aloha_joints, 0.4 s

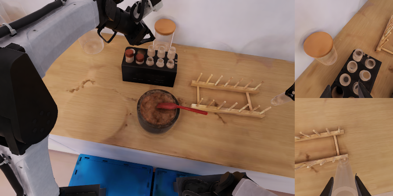R joints -44 74 68 -57 -5 -23, 232 -431 196, 40 -25 -88, -36 -93 10, 29. L joints -20 122 110 -38 33 35, 485 -49 186, 32 -70 -65, -92 -39 -3, 37. Camera 52 0 556, 46 -7 -89, -7 -100 4
[-0.357, 2.132, 1.920, -0.667, 0.579, 0.611, 0.41, -0.770, 1.297, 1.193, -0.999, -0.093, -0.396, 0.32]

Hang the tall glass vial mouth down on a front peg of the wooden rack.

[-0.370, 2.186, 1.884, -0.624, 0.559, 0.611, 0.40, -0.779, 1.342, 1.206, -1.003, -0.083, -0.401, 0.25]
